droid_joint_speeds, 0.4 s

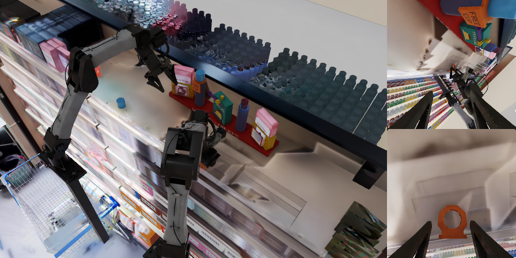R joints 30 117 75 -34 12 37, 382 -119 38, 32 -5 -95, -15 -99 0, 70. L joints -6 131 132 -81 40 -42, 458 141 215, 6 -66 -75, 50 -63 59, 66. Camera -190 -532 1023, 50 42 -75, 64 -77 0

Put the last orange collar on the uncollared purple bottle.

[0.00, 0.07, 0.00, 0.06, 0.00, 0.00, 0.24, 0.00, 0.00, 0.00, 0.00, 0.00, 0.00, 0.28]
